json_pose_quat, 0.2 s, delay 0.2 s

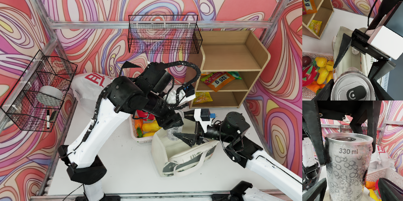R 207 -40 332, 26 97 1, 96 -26 8, 79. L 203 -25 389, 17 -63 -76, -95 -30 3, 57. Camera -131 63 872, 65 0 -76, -1 -100 -1
{"right": {"position": [0.207, -0.040, 0.332], "rotation": [0.411, -0.541, -0.449, -0.580], "gripper": 0.079}, "left": {"position": [0.203, -0.025, 0.389], "rotation": [0.218, 0.759, -0.550, 0.272], "gripper": 0.057}}

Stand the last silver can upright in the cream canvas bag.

{"right": {"position": [0.209, -0.039, 0.318], "rotation": [0.414, -0.560, -0.446, -0.562], "gripper": 0.080}, "left": {"position": [0.207, -0.031, 0.397], "rotation": [0.224, 0.745, -0.555, 0.293], "gripper": 0.045}}
